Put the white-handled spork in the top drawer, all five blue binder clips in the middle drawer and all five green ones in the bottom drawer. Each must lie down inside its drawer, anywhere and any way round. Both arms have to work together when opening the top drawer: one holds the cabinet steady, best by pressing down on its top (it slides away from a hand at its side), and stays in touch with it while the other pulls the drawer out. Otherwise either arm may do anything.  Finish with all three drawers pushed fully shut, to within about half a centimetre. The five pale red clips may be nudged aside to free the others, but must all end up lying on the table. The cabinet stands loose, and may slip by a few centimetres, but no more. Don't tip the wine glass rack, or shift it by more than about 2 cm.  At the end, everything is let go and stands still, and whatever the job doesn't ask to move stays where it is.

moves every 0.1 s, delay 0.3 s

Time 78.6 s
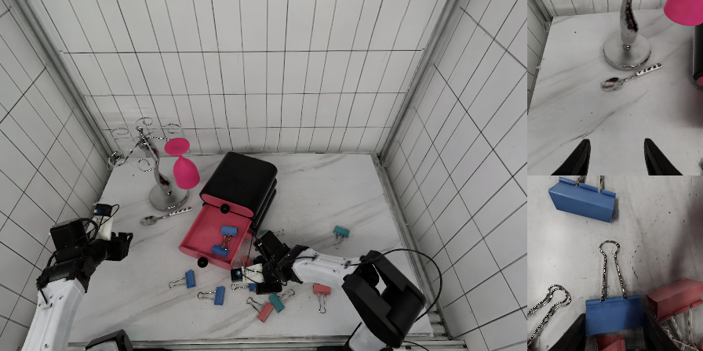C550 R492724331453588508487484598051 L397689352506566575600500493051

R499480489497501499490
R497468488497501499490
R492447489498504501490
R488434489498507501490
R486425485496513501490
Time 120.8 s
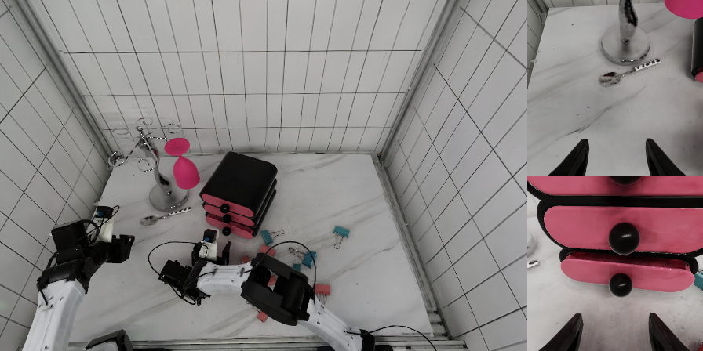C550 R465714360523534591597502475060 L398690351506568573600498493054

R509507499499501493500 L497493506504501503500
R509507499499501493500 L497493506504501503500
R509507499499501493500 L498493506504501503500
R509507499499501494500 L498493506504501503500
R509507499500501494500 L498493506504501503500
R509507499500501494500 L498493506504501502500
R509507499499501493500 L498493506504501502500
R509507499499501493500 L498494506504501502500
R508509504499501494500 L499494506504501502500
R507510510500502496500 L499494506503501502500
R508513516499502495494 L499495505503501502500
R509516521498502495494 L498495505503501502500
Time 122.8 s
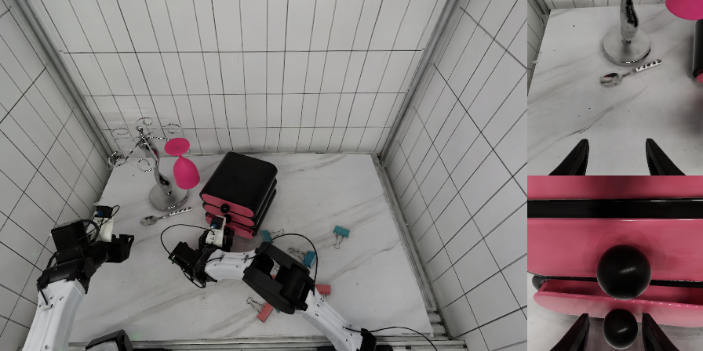C550 R468716372526534590596503471048 L398690351506567574600498494054

R509516500498501493460 L499496504
R509516499498501493460 L499496504
R508516499498501494471 L500496504
R508516498498501494471 L499496503
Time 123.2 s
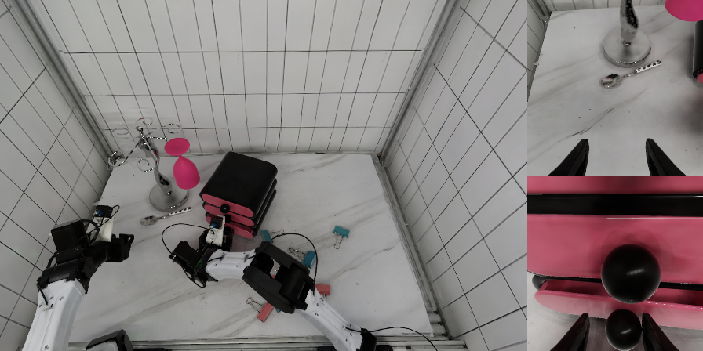C550 R468717373526534590596502472039 L397690351506567574600499493054

R508516498498501494471 L499496503
R504515492496500493490 L499497503
R501514485494499493490 L500497503
R498515477491500493490 L500497503
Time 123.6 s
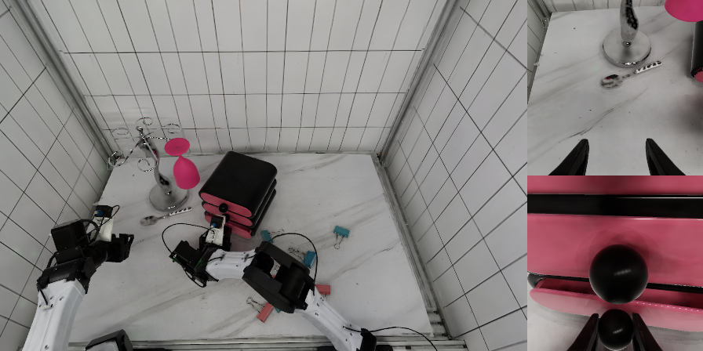C550 R468717373526534590596502472030 L397690351506567574600499493054

R496516470489500494490 L500497503
R493516461487500495490 L499497503
R493517455485500496490 L499497503
R491517450483500497490 L499497503
R491518448481500497490 L500498502
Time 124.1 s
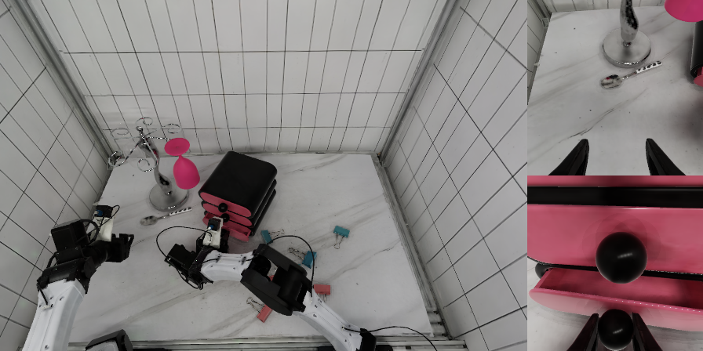C550 R466716369526537589596501471030 L397690351506566574600499493054

R491519447480501497490 L500498502
R492520447480501497490 L500498502
R492520448481501497490 L500498502
R494519449482501498490 L500498502
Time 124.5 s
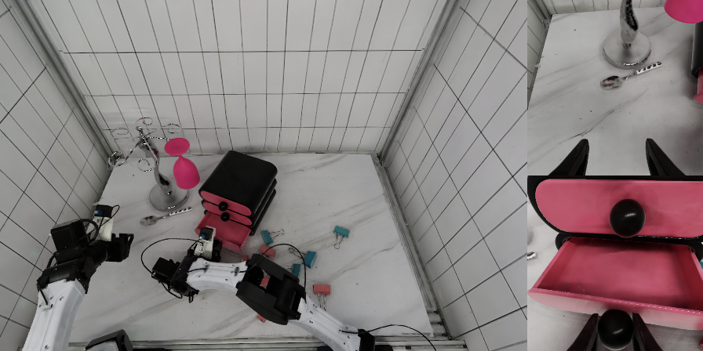C550 R461715358526544586596501471030 L397689352505566575600500493054

R496518455484501497490 L500498502
R498516461487501497490 L500498502
R501515472490501496490
R504514479492501496490
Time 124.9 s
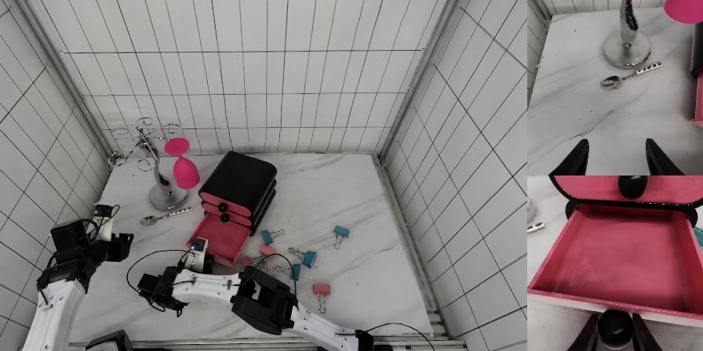C550 R456717346524555580596500471030 L397689352505566575600500493054

R506514485493501495490
R507513489494501495490
R507513490495501495490
R508513491495501495490
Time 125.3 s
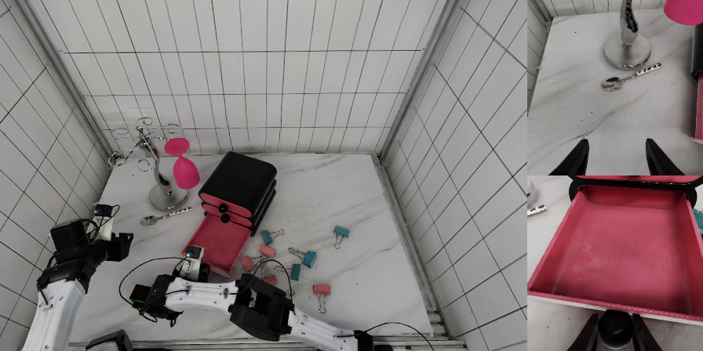C550 R453717340523559577596499472030 L397689352505565575600500493054

R508513491495501495523
R508513491495501495523
R508513491495501495520
R508510493497501494500
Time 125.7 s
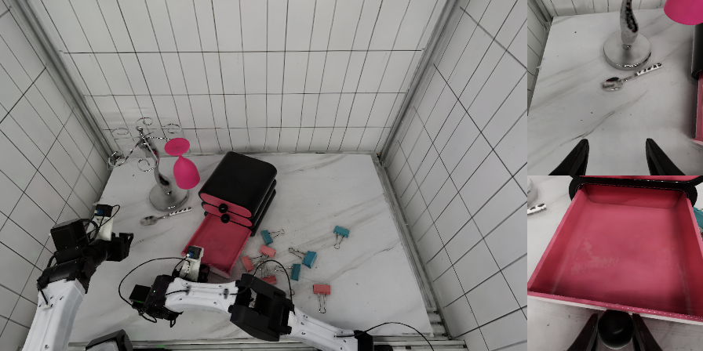C550 R453717339523560577596499472031 L397689352505565575600500493054

R508508495499500493500
R507506497500500494500
R505500495500500495500
R503494492501500495500
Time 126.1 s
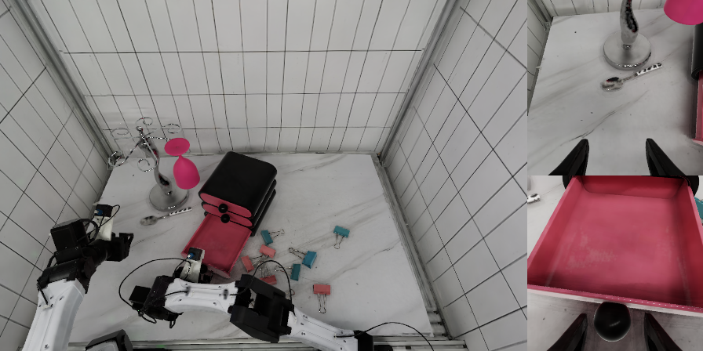C550 R454719338524563574596498471052 L397689352505566575600500493054

R500485482501500495500
R499479474500500495500
R501480475500500494500
R508489484500501493500
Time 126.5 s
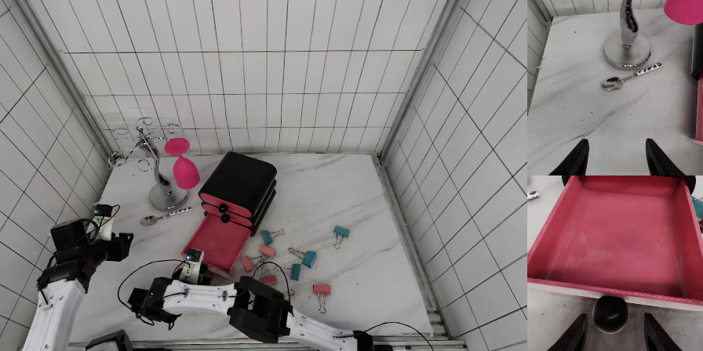C550 R453718336524563574595498470052 L397689352505566575600500493054

R513498495500502491500
R515505500500502491500
R512505503500501493500
R510504503501501494500
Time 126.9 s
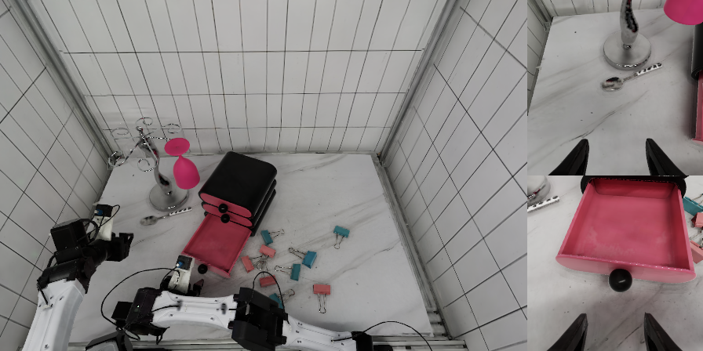C550 R449711328521564574596500472052 L397689352505565575600500493054

R510503504501501494500
R508502504501501495500
R508501504501500495500
R508501504501500495500
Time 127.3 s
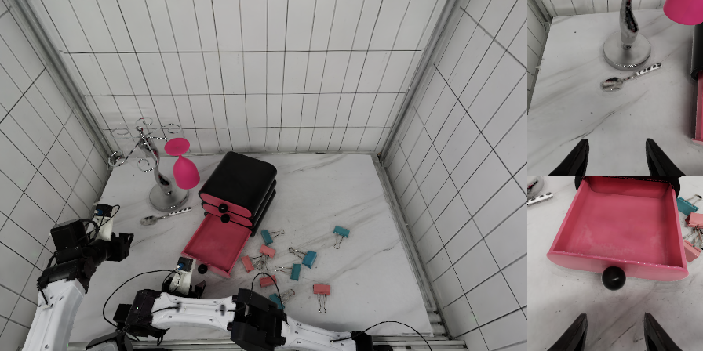C550 R450712327524563574596498471052 L397689352505565575600500492054

R508502504501500495500
R508501504501500495500
R507501504501500495500
R507501504501500496500
R507501504501500496500
R507501504501500496500
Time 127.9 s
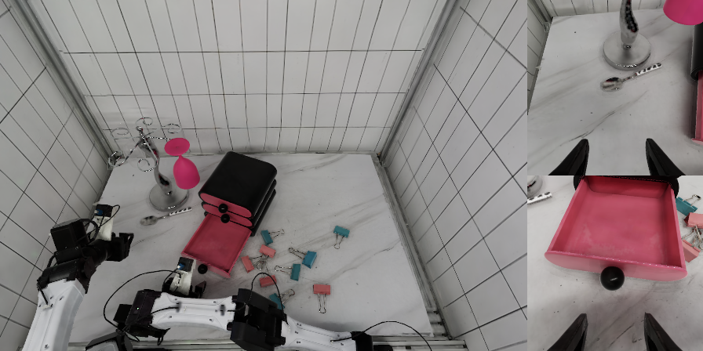C550 R451712327524563574596497471052 L397689352505565575600500492054

R506499504501500496500
R506499504501500496500
R505499504501500496500
R505499504501500496500
R505498504501500497500
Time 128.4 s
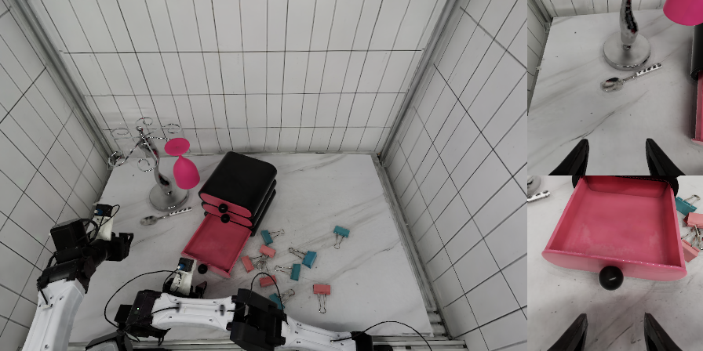C550 R451713327525563573596496471052 L397689352505565575600500492054

R505498504501500497500
R505499504501500497500
R505499504501500497500
R505499504501500497500
R505499504501500497500
R509499501498503499500
R513500497494506502500
R526497488488511506506
R535491481483515510506
R543482473479520517510
R545478468477524522507
R551483469475526524507
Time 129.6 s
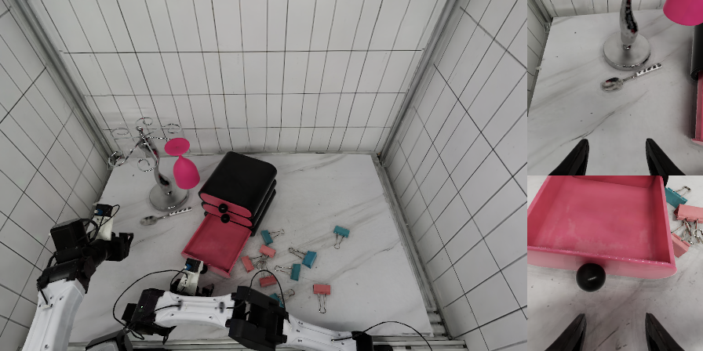C550 R458717326532567567593490466056 L397689352505565576600500492054

R552489471474527525500
R554493479475527526500
R554493486476526528500
R551495492478523529500
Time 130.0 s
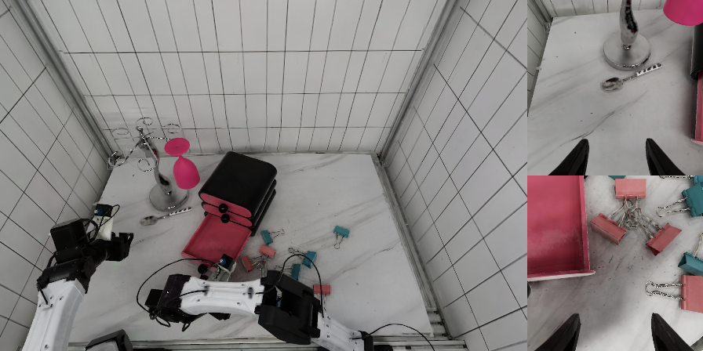C550 R477711319534584543584493447066 L397689352505565576600500492054

R547497495481519529500
R532502496485513525500
R520507496489508521500
R504510497493503515500
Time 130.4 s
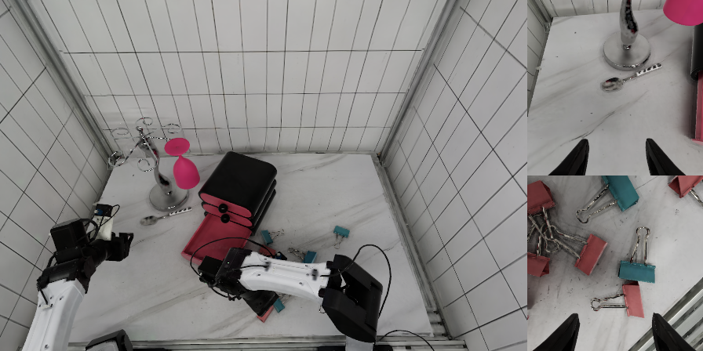C550 R501709316522597513565496424067 L397689352505565576600500492054

R496511497496499511500
R490505499498497508500
R490500500500497506500
R494497501501498503500
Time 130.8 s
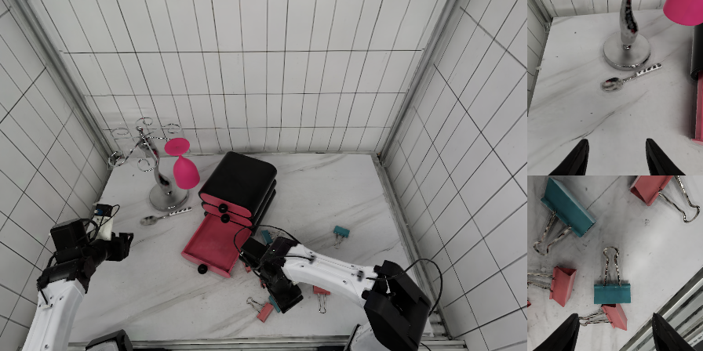C550 R512711316507600500554497416067 L397689352505565576600500492054

R498497501501498500500
R499497501
R499497501
R499497501
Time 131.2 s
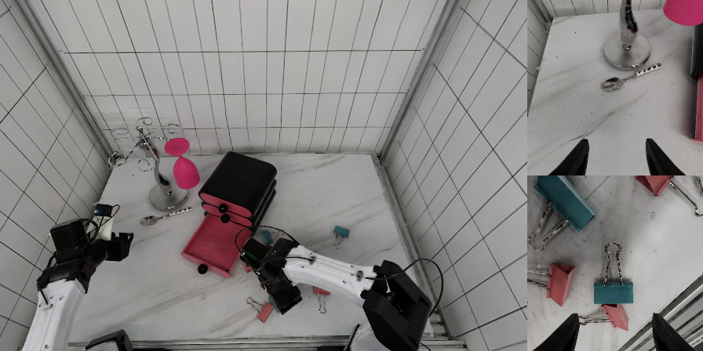C550 R511713315504600500555498417067 L397689352505565576600500492054

R499497501
R499497501
R499497501
R499497501
R499498501
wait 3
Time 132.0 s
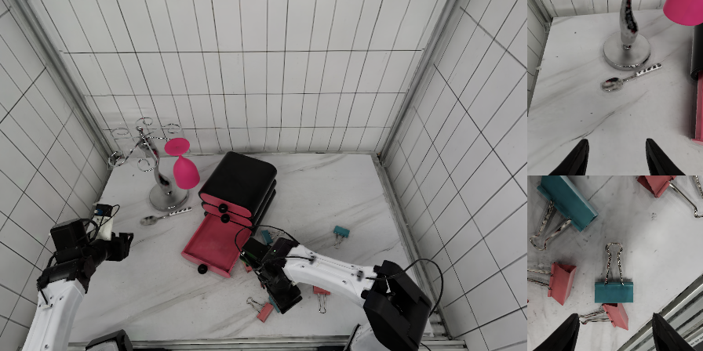C550 R511712316504600500556498417067 L397689352505565576600500492054

R498501499
R495506497499500503500
R494508496499500503500
R495508497499500503500
R497507496
R498506496
R499506496
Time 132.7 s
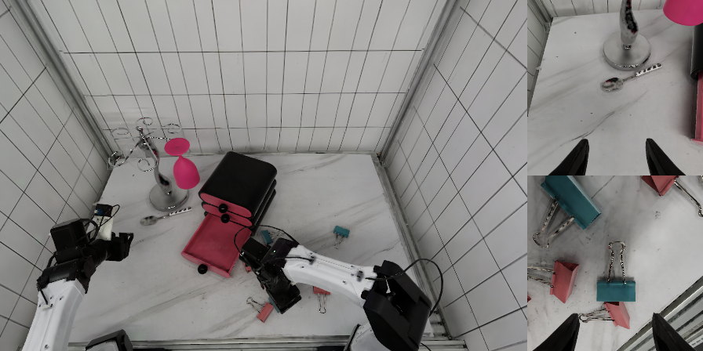C550 R510712316503600501557499418067 L397689352505565576600500492054

R499506496
R499506495
R499506495
R499506495
R499506495
R499506495
R499505496
R499503498
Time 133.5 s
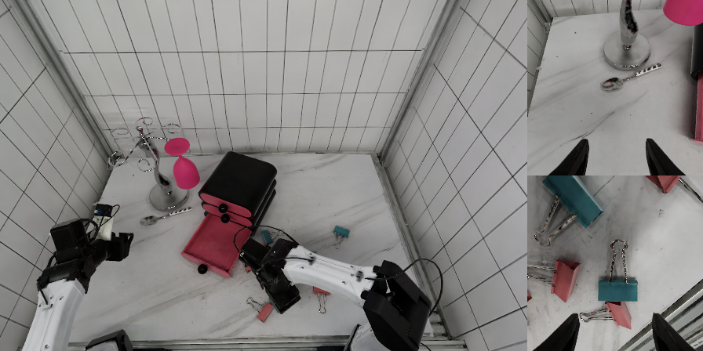C550 R510713316502600501557500418067 L397689352505565576600500492054

hold
hold
hold
hold
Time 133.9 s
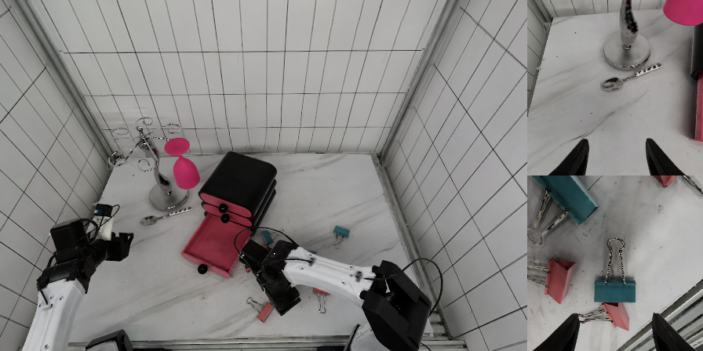C550 R509714315501600500557499418067 L397689352505565576600500492054

hold
R500507499
R498513499
R497520499500502500500
R495523499
R494524499
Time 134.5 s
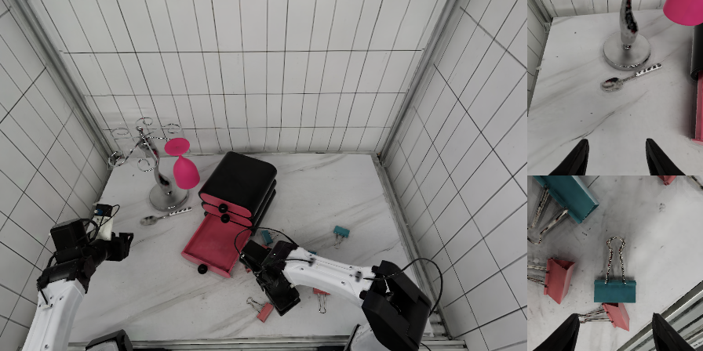C550 R510715315501600499557499418067 L397689352505565576600500492054

R493524500
R493520502
R494516503
R495510504
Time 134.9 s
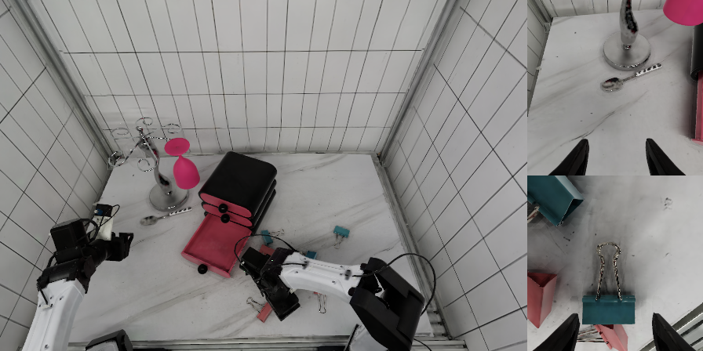C550 R510722313503600498557497418067 L397689352505565576600500492054

R496508503
R497508503
R497508503
R497508503501501501460
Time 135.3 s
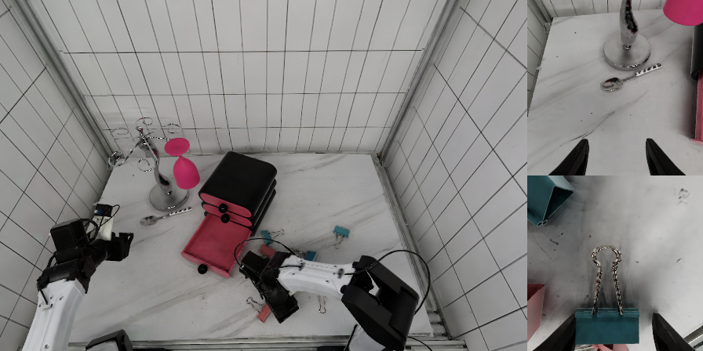C550 R510726313503600498556497417067 L397689352505565576600500492054

R497508503501501501460
R501507500499501499460
R501506500499501499460
R501506500499501499460
R501495500
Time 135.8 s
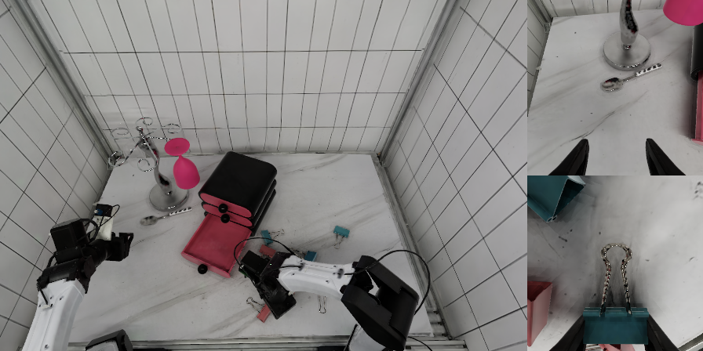C550 R508726314500600500556500417049 L397689352505565576600500492054

R502483500
R500469503501499498490
R497456508503497497490
R486447515504493496490
R481445519504490492490
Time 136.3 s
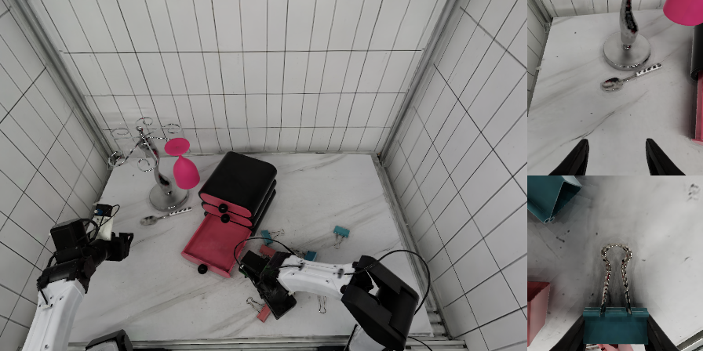C550 R509725314502600499556498417049 L397689352505565576600500492054

R471447525504486489490
R467452529504484486490
R463464532505481484490
R461473533506480484490
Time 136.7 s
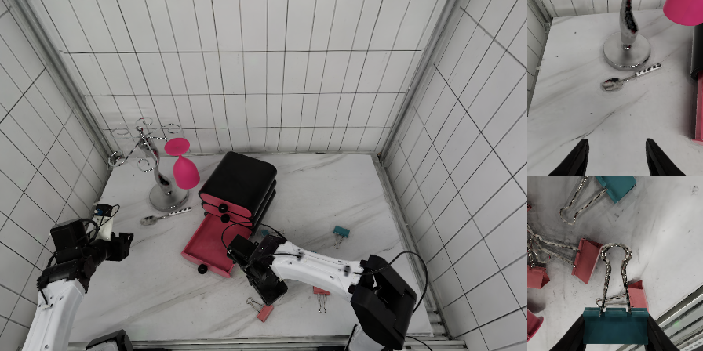C550 R500709320500600503560503420049 L397689352505565576600500492054

R460492534507479484490
R459506535508478484490
R468515532507480485490
R474518530507483487490
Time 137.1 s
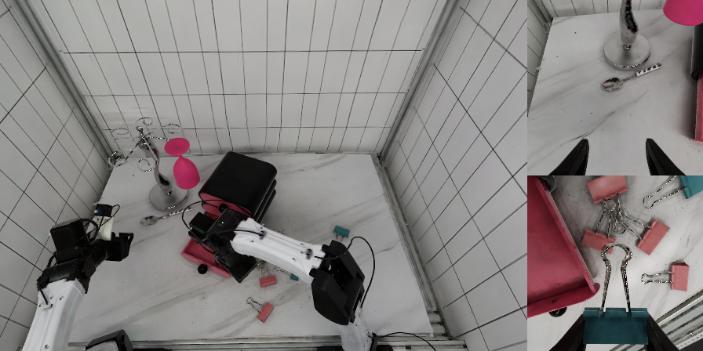C550 R480698331506599510573502431049 L397689352505565576600500492054

R490513521505487489490
R499508516505491492490
R506501509503494493490
R506498507503497495490
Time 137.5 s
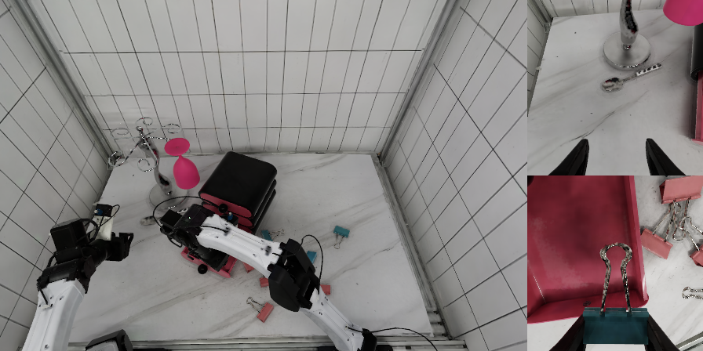C550 R465704341512598517584499445049 L397689352505565576600500492054

R503498506502499498490
R501499506502500501490
R500499506
R500499505
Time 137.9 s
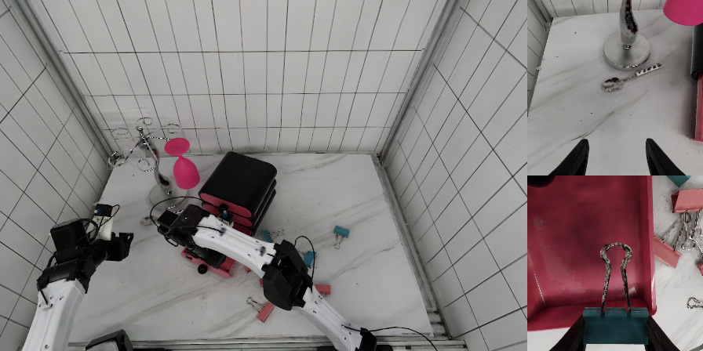C550 R465705343514597519586497449049 L397689352505565576600500492054

R499495505
R500494505
R501494504
R501494504
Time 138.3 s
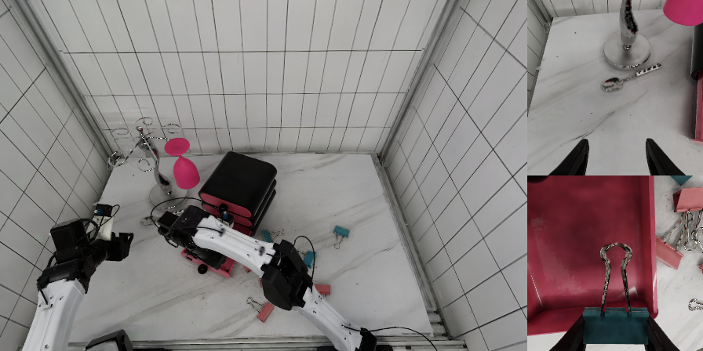C550 R465707343515597519586497449049 L397689352505565576600500492054

R501494504
R501494504
R501494504
R501494504
R501494504
R501494504
R501494503
R501495509
R501497514503500502490
R503500518503501502490
R505503519504501502490
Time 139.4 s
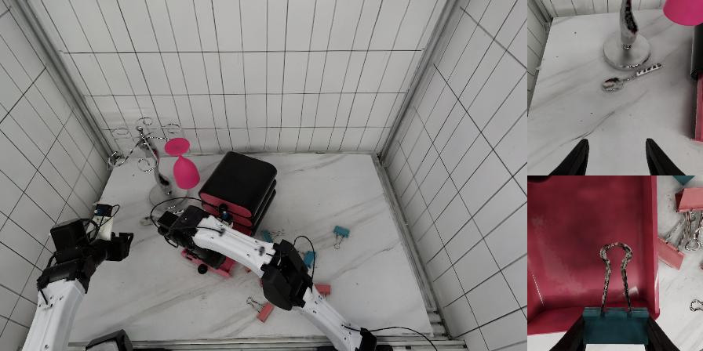C550 R464707343514597519586497450049 L397689352505565576600500492054

R506510517503501501490
R505514515503500501490
R501513514504500503490
R499513513504499504490
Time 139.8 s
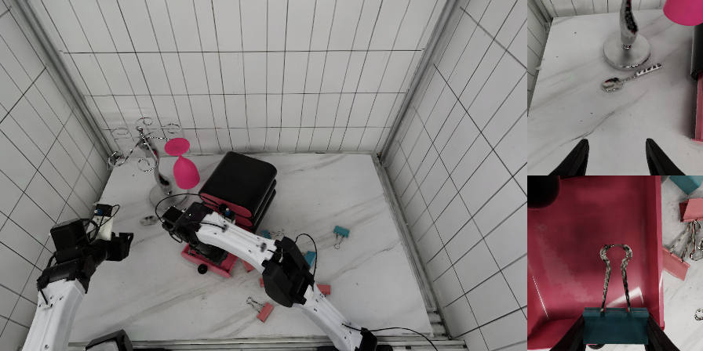C550 R466709347514597519586498448049 L397689352505565576600500492054

R497509513504499504490
R496505513504499504490
R497501512504500503490
R499502509503500502490
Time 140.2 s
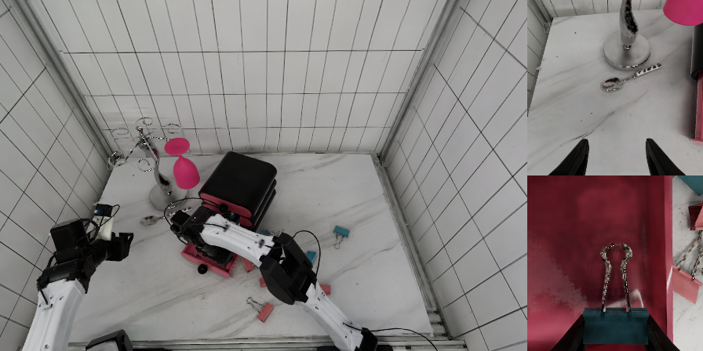C550 R469718349516597518585496448049 L397689352505565576600500492054

R500500506
R500499504
R499496503
R499495503
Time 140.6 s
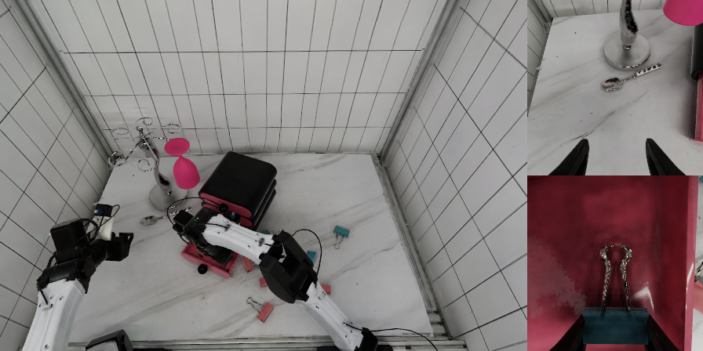C550 R468720351513597519586498448049 L397689352505565576600500492054

R499495503502500501514
R500495503502500500511
R500495503502500500510
R500495503
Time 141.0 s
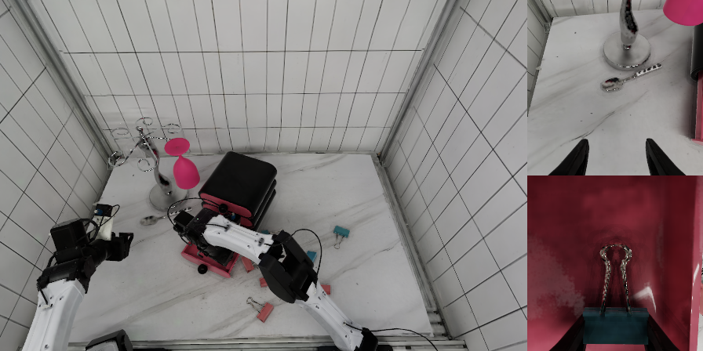C550 R468721351513597519586499448049 L397689352505565576600500492054

R500495503
R500495503
R500487497501500499500
R500480490500500499500
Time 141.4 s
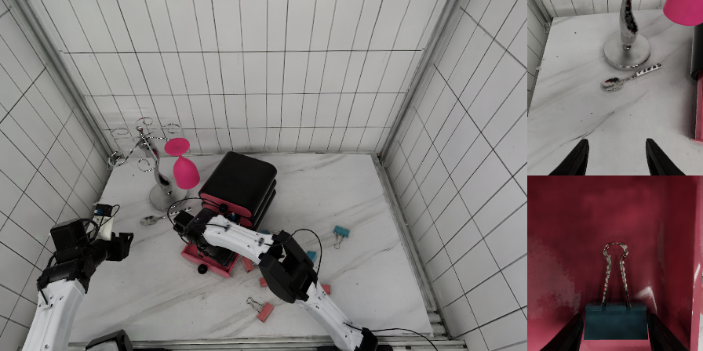C550 R468721351513597519586499448059 L397689352505565576600500492054

R499469488
R497462486
R496456486
R499456487500502499500
R503464490499502498500
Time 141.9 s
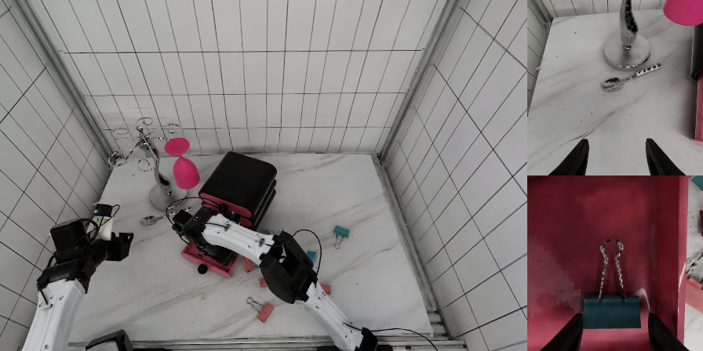C550 R468717350514597519586497449059 L397689352505565576600500492054

R507475492499502496500
R511496490498497496500
R512508489498491497500
R523512484499481499500
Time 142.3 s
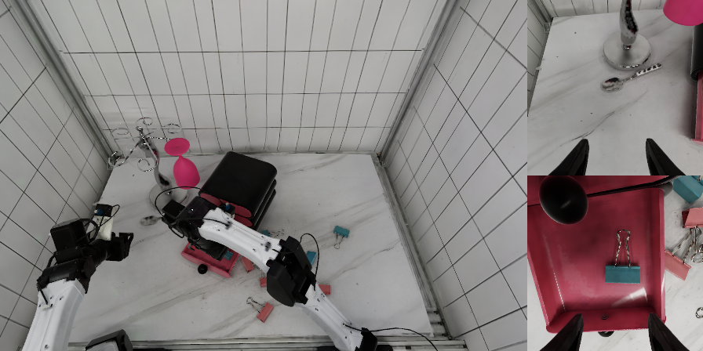C550 R464701349508597522586505449059 L397689352505565576600500492054

R526500484501472506500
R533494480503460510506
R534494480504452513506
R539501486504447511506
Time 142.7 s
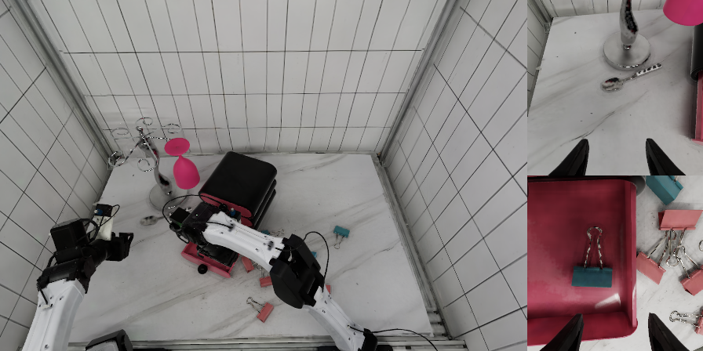C550 R474707343516597517590492458059 L397689352505565576600500492054

R540504493505445510500
R543503508505445508500
R547501517506445507500
R551497528506445506500
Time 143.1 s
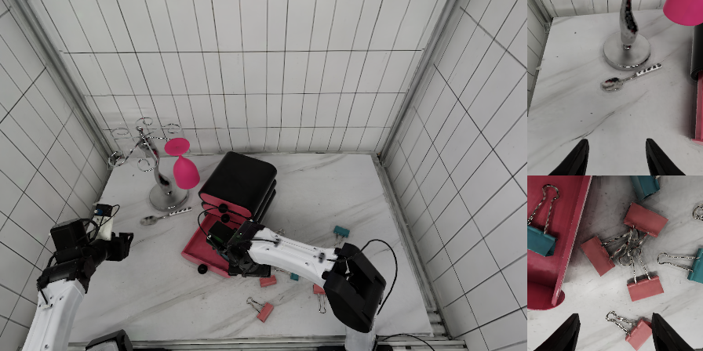C550 R494707333503598519600497499066 L397689352505565576600500492054

R555497531506444505500
R554500531506445504500
R551503528506445503500
R537509519504451503500
